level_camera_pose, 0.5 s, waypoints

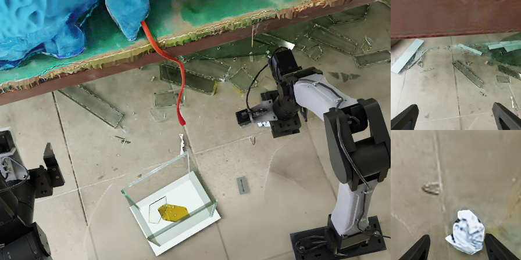R 195 1297 356, -15 99 -8, -24 4 97, 69. L -316 963 202, -15 57 81, 98 -1 20, 92. Camera 1321, 0 97 25, 100 0 0
R549824339485599492476504597069 L421741300485557581598499520092

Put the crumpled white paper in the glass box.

R547827340483598495476501597069
